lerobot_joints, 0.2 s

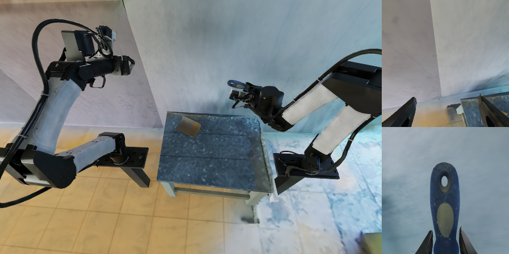R joints 49 94 20 64 32 -67, 316 -155 529, 95 29 -14, 22 -25 94, 31. L joints -2 43 54 -39 9 3, 268 346 694, 87 -19 -46, -20 -98 3, 76. Camera -289 24 1077, 57 9 -82, 8 -100 -5
{"right_j1.pos": 48.9, "right_j2.pos": 94.2, "right_j3.pos": 19.8, "right_j4.pos": 64.2, "right_j5.pos": 32.0, "right_j6.pos": -67.2, "right_grip.pos": 34, "left_j1.pos": -2.3, "left_j2.pos": 43.3, "left_j3.pos": 53.8, "left_j4.pos": -38.9, "left_j5.pos": 9.0, "left_j6.pos": 3.2, "left_grip.pos": 83}

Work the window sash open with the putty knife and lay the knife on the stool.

{"right_j1.pos": 50.6, "right_j2.pos": 90.9, "right_j3.pos": 23.8, "right_j4.pos": 61.7, "right_j5.pos": 25.3, "right_j6.pos": -75.2, "right_grip.pos": 0, "left_j1.pos": -12.3, "left_j2.pos": 40.4, "left_j3.pos": 48.2, "left_j4.pos": -34.0, "left_j5.pos": 3.9, "left_j6.pos": -0.7, "left_grip.pos": 77}
